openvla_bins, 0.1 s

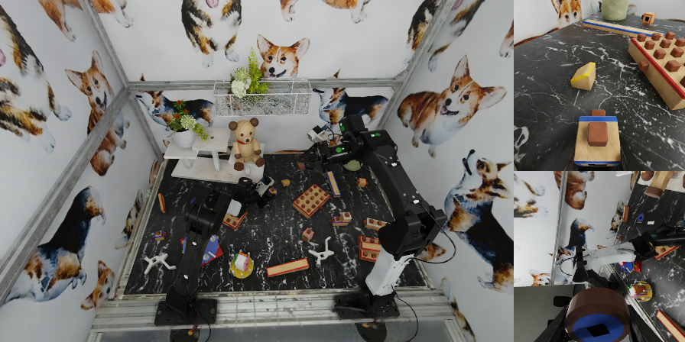R 142 -26 700, -95 23 22, 29 38 88, 51. L 70 104 1044, 79 -13 59, 52 64 -57, 31. Camera 884, 0 -65 -76

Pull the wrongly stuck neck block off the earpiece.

128 128 128 128 128 128 25 128 128 128 128 129 127 133
